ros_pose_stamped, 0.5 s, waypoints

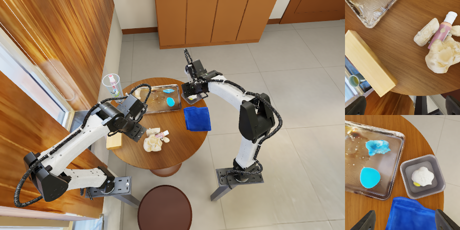R 419 -119 157, 51 18 -84, 28 -96 -4, 69. L 202 170 191, 36 -1 -93, -61 -76 -23, 91. Camera -193 2 900, 53 -2 -85, -7 -100 -3
right_pose: {position: {x: 0.4189, y: -0.1187, z: 0.1573}, orientation: {x: -0.951, y: -0.130, z: -0.276, w: 0.058}}
right_gripper: {position: 0.0687}
left_pose: {position: {x: 0.2021, y: 0.1698, z: 0.1913}, orientation: {x: -0.922, y: 0.340, z: -0.174, w: 0.058}}
left_gripper: {position: 0.0913}

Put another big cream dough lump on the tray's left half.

right_pose: {position: {x: 0.3665, y: -0.1747, z: 0.1967}, orientation: {x: -0.960, y: -0.080, z: -0.267, w: 0.029}}
right_gripper: {position: 0.0695}
left_pose: {position: {x: 0.1915, y: 0.1467, z: 0.1559}, orientation: {x: -0.883, y: 0.437, z: -0.145, w: 0.092}}
left_gripper: {position: 0.0924}
